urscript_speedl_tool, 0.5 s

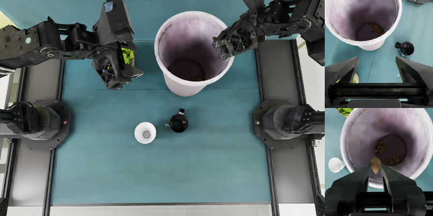R 150 482 283, -47 85 24, 73 22 65, 14. L -59 472 228, 64 74 18, 27 1 -96, 63. Camera 848, 1 98 22, 100 -1 0

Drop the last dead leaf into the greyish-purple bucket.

speedl(in_tool([-0.001, -0.001, -0.002, 0.01, -0.01, -0.02]), a=5) # right
rq_move(96) # right
speedl(in_tool([0.000, 0.000, 0.000, 0.00, 0.00, 0.00]), a=5) # left
rq_move(0) # left
